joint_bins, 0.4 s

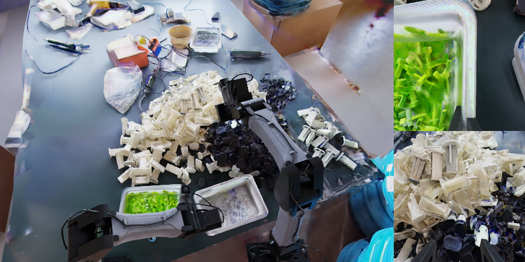R joints 15 105 100 -43 0 -1, 484 -177 229, 63 17 -76, 27 -96 0, 53. L joints -78 106 70 -57 -26 -74, 144 18 57, 43 15 -89, -4 -98 -18, 5. Camera -96 -35 944, 57 -3 -82, -8 -100 -2

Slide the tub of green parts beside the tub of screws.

128 128 128 128 128 128 150 119 163 176 80 144 78 0
